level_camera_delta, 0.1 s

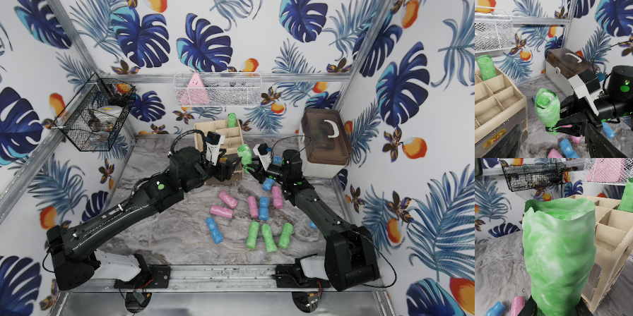R 34 622 468, -87 17 46, 48 9 87, 26. L -24 512 417, 67 24 70, 74 -16 -65, 67. Camera 886, 0 78 62, 100 0 0

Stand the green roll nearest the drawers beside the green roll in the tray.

R498472500511498503474 L499500500500500500501
